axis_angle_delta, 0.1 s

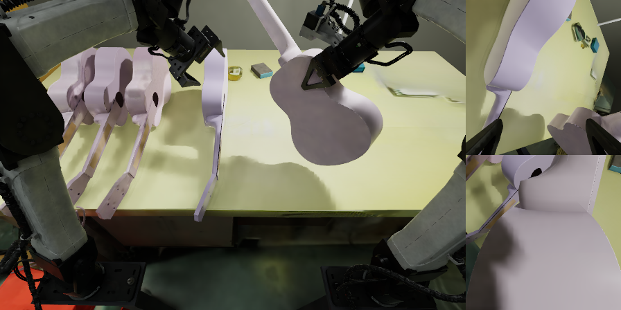R 384 -184 266, 35 43 -83, 72 -69 -5, 65. L 456 72 253, 48 -48 -73, 31 -69 66, 93. Camera -90 -1 549, 64 1 -77, 2 -100 0

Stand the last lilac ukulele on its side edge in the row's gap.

right position: 1.2 4.7 5.5; rotation: 0.20 -0.74 0.65 24.2; gripper: 2.4
left position: -1.5 -1.1 3.0; rotation: -0.88 0.46 0.11 24.2; gripper: 9.4
